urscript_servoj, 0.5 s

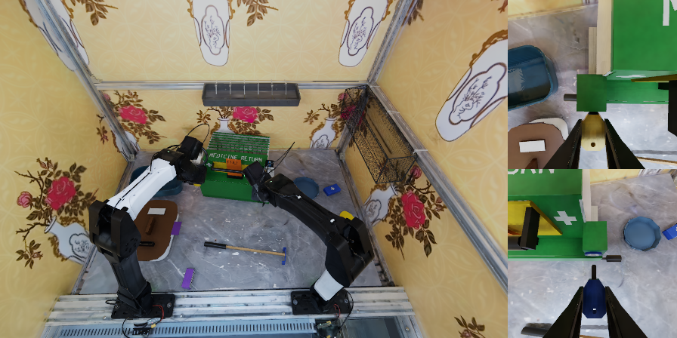R joints 37 92 79 -50 23 39, 349 -128 182, 57 -8 -82, -14 -99 0, 29. L joints -23 108 100 -58 -6 -12, 421 147 181, 41 -6 -91, -16 -99 -1, 29. Camera -130 -64 895, 64 -2 -77, -2 -100 1
servoj([0.6380, 1.6114, 1.3767, -0.8781, 0.4073, 0.6854]) # right
rq_move(174) # right
servoj([-0.4033, 1.8809, 1.7451, -1.0148, -0.1070, -0.2177]) # left
rq_move(175) # left

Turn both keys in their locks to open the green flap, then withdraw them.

servoj([0.6300, 1.6334, 1.3991, -0.8703, 0.4107, 0.6755]) # right
rq_move(255) # right
rq_move(255) # left
